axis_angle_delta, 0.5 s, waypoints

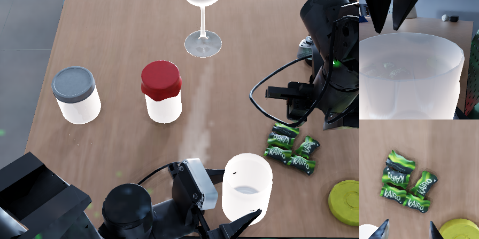R 430 -152 99, 17 7 -98, -8 -99 -9, 36. L 332 -41 52, 43 -90 -4, -90 -43 -1, 71. Camera -1 5 705, 58 6 -81, 4 -100 -5

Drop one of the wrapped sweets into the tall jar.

right position: 1.6 -1.0 -7.1; rotation: 0.00 0.27 -0.96 34.3; gripper: 3.6
left position: 0.0 0.0 0.0; rotation: -0.34 0.34 -0.87 0.1; gripper: 3.0
